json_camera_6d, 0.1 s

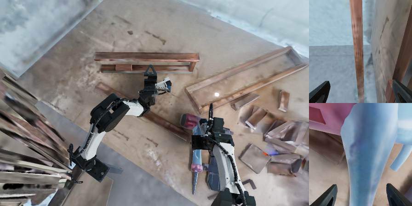R 226 206 894, -17 25 95, 99 5 16, 74. L -20 -175 967, 2 -93 37, -2 37 93, 94. Camera 955, 0 -40 -92
{"right": {"position": [0.226, 0.206, 0.894], "rotation": [0.006, -0.967, 0.255, 0.986, 0.049, 0.161], "gripper": 0.074}, "left": {"position": [-0.020, -0.175, 0.967], "rotation": [1.000, 0.023, 0.011, -0.019, 0.371, 0.928], "gripper": 0.094}}

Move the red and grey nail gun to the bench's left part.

{"right": {"position": [0.228, 0.213, 0.912], "rotation": [0.020, -0.965, 0.263, 0.989, 0.058, 0.138], "gripper": 0.077}, "left": {"position": [-0.020, -0.175, 0.967], "rotation": [1.000, 0.024, 0.012, -0.020, 0.371, 0.928], "gripper": 0.094}}
